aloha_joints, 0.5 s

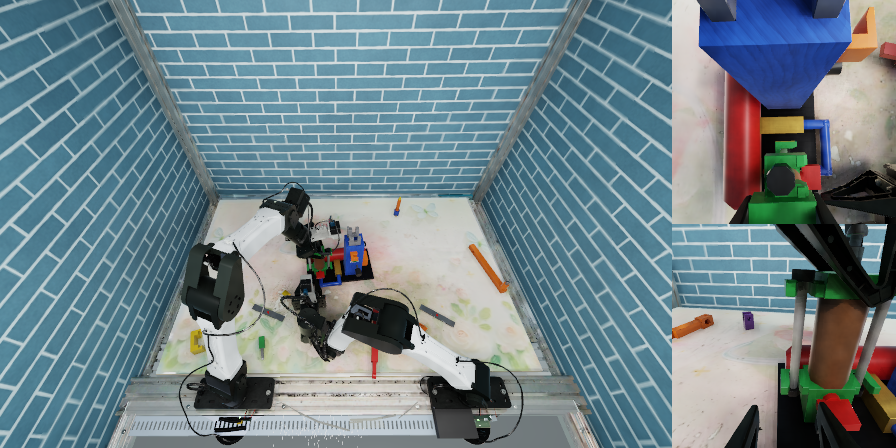R joints 71 146 73 74 65 -2, 313 128 58, 100 9 -1, 9 -100 3, 37. L joints -20 109 90 -55 26 58, 369 86 139, 7 -50 -86, -99 -13 -1, 36. Camera -123 35 861, 64 0 -77, 0 -100 -1
[-0.357, 1.911, 1.577, -0.952, 0.457, 1.020, 0.38, 1.236, 2.546, 1.276, 1.289, 1.141, -0.036, 0.39]

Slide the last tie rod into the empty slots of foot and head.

[-0.361, 1.920, 1.579, -0.964, 0.444, 1.019, 0.00, 1.244, 2.508, 1.249, 1.310, 1.173, -0.030, 0.39]
